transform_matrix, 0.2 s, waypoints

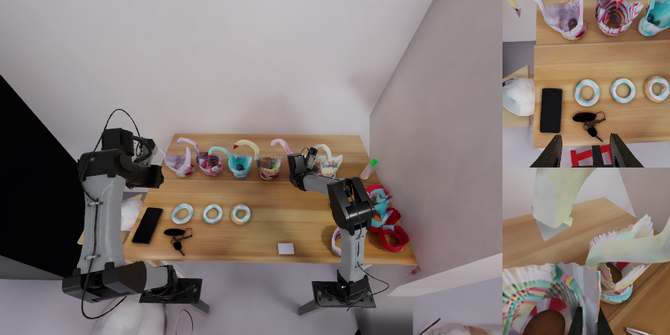R 522 -263 105, 71 -57 -42, -58 -80 11, 12. L 276 349 320, 47 -2 -88, -4 -100 1, 46. Camera -120 24 881, 63 1 -78, 2 -100 1
right matrix: 0.403 -0.583 0.705 0.522 -0.164 -0.804 -0.572 -0.263 0.901 0.115 -0.419 0.105; gripper: 0.012
left matrix: 0.883 -0.038 0.468 0.276 -0.030 -0.999 -0.024 0.349 0.469 0.007 -0.883 0.320; gripper: 0.046

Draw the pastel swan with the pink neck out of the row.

right matrix: 0.388 -0.579 0.717 0.512 -0.170 -0.810 -0.562 -0.259 0.906 0.096 -0.413 0.123; gripper: 0.010
